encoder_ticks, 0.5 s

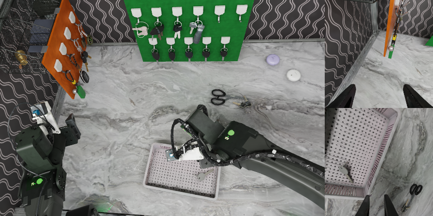R joints 54 93 73 -49 3 -52, 230 -13 133, 24 25 -94, 93 21 30, 19. L joints 20 42 32 -16 4 1, 279 399 217, 86 28 -44, 31 -95 0, 68. Camera -3 -1 868, 44 13 -89, 7 -99 -11
2664,3110,2880,1490,2081,1457,19,2273,2529,2412,1870,2090,2057,68

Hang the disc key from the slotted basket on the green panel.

2682,3205,2856,1442,2065,1414,18,2273,2529,2412,1870,2090,2057,67
